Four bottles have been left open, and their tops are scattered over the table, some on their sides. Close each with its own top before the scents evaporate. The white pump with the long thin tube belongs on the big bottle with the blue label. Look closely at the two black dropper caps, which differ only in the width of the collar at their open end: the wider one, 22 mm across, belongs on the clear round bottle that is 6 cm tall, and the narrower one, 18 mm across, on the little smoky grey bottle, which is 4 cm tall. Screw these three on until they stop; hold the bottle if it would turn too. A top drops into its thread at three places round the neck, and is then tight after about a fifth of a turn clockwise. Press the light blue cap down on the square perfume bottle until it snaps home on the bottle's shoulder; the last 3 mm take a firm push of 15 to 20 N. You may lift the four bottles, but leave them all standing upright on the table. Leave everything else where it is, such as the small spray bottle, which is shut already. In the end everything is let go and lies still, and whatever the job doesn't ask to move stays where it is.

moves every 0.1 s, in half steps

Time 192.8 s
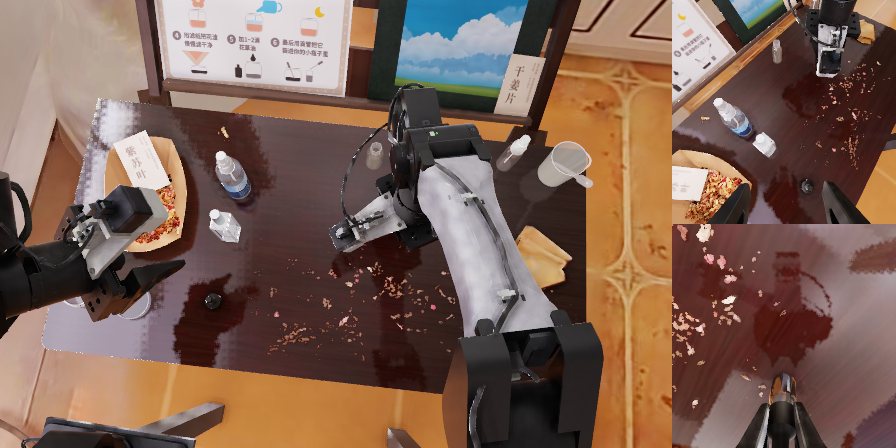C575 R529682298500600499459501591018 L458639282562569538553499415053

R499496508504500499495
R501504504502500500505
R501504504502516500500
R501502504502534500500
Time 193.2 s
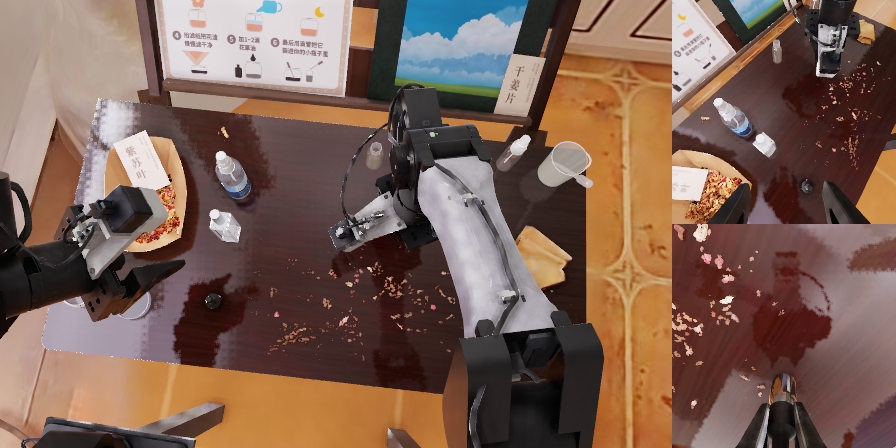C575 R529682298500600499461501592018 L458639282562569538553499415053

R499500506502548500500
R499500506502556500500
R499500506502560500500
R499498506502560500500
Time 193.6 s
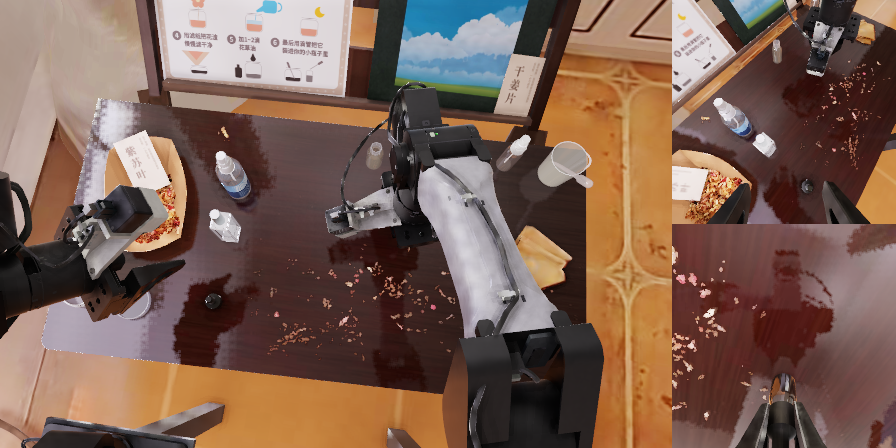C575 R529682298500600499483501599018 L458639282562569538553499415053

R499498508502562500500
R499498508502562500500
R499496508504562499500
R499496508504562499500
